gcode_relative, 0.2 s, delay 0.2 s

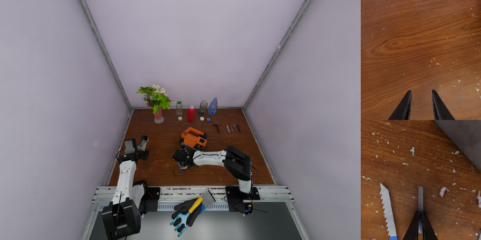R 200 44 15, 33 8 -94, 26 -97 1, 6. L 239 317 112, 55 -15 -82, -26 -97 0, 29. Camera -116 87 895, 63 -1 -78, -1 -100 1

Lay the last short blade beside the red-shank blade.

T1 G91 G1 X0.0 Y1.2 Z2.5 A0.5 B-0.2 C0.0 S0.0
T2 G91 G1 X0.0 Y0.0 Z0.0 A0.0 B0.0 C0.0 S30.1
